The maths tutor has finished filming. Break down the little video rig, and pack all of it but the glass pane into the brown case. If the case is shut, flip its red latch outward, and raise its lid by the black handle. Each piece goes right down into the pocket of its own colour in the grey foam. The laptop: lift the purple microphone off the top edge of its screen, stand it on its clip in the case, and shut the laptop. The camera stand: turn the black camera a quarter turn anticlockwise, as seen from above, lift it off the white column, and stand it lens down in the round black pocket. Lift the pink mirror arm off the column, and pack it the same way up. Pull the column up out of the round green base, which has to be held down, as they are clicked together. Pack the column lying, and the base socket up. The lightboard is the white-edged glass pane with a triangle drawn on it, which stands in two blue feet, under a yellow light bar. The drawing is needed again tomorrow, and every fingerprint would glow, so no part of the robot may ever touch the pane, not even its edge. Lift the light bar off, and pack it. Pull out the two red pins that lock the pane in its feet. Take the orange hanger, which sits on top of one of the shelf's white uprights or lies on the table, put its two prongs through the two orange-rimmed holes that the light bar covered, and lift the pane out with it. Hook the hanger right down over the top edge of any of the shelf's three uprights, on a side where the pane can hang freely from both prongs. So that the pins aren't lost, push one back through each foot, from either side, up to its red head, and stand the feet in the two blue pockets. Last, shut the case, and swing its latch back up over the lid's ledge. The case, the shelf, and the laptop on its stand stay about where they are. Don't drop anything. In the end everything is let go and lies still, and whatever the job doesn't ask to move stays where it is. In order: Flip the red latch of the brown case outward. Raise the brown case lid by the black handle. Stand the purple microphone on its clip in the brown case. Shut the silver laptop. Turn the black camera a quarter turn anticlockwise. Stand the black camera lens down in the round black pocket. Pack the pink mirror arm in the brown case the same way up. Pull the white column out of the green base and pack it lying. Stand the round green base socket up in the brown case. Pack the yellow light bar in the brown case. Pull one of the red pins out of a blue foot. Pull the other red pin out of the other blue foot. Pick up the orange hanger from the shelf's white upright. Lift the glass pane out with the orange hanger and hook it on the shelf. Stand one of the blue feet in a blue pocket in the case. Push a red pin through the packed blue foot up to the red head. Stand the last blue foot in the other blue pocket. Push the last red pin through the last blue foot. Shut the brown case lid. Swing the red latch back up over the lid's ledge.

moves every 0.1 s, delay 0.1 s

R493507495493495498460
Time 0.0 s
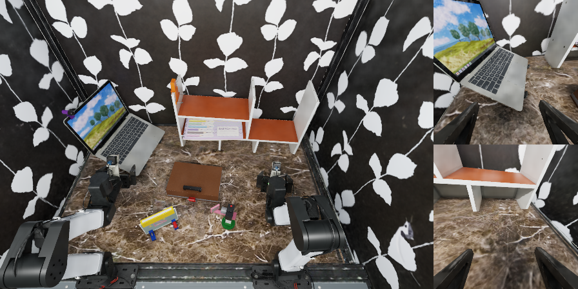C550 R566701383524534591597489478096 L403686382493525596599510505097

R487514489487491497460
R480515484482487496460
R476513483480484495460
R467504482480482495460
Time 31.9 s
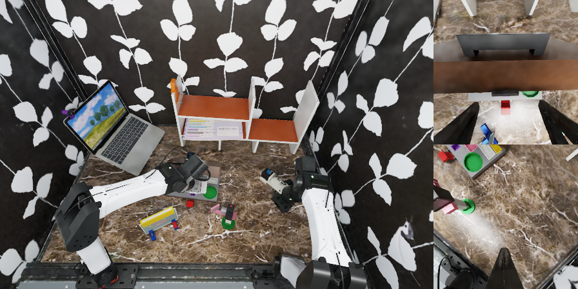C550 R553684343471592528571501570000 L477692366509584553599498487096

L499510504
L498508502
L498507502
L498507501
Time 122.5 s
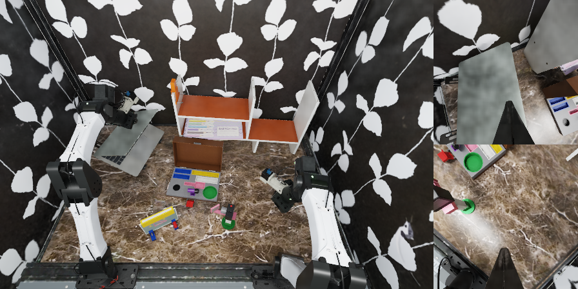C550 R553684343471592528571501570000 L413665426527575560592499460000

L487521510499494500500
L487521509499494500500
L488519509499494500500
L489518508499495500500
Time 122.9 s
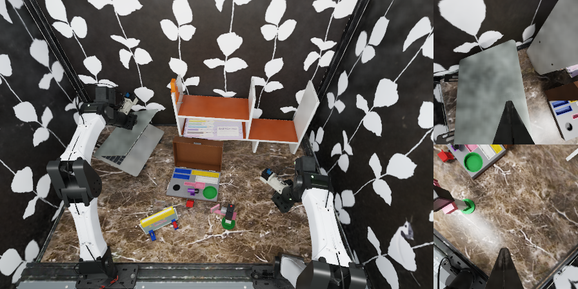C550 R553684343471592528571501570000 L412668427525575561593498464000

L490515508500496500500
L491514507
L491514506
L492512506
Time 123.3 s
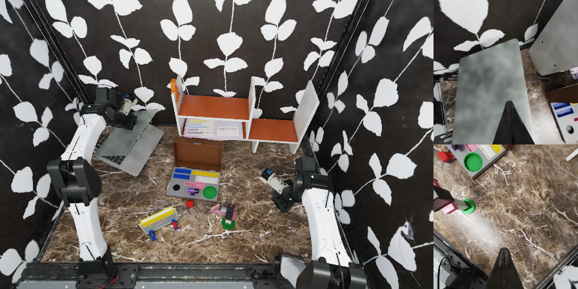C550 R553684343471592528571501570000 L411669427524575561594498465000

L492511506
L493510505
L495509503
L498508502
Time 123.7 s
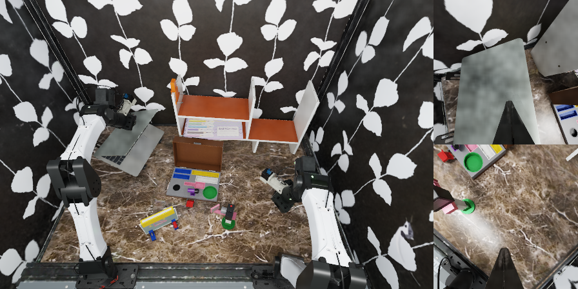C550 R553684343471592528571501570000 L409670428523575562594499467000

L500507501
L501505501
L501505501
L501505500
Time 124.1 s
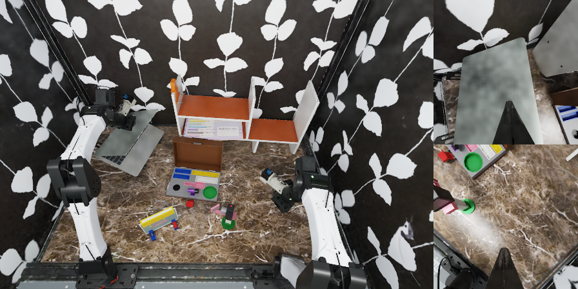C550 R553684343471592528571501570000 L409671429522575562595499467000

L501502500
hold
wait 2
L505508498
L509517497
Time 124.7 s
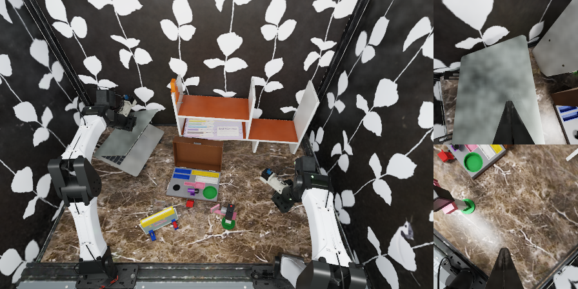C550 R553684343471592528571501570000 L409672429523575562595498467000

L511525496
L514518497
L513510499505500501500
L512504500507500501500
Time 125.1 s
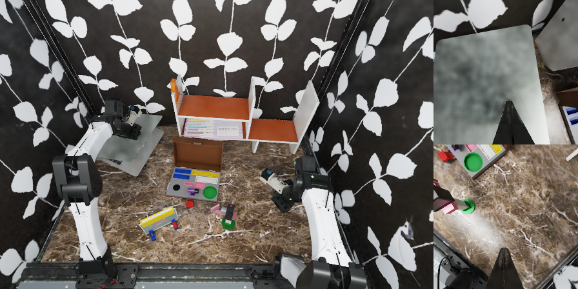C550 R553684343471592528571501570000 L411687427523579556595496468000

L510503502508500500500
L509505503508501500500
L507507504507501500500
L506509504507501500500
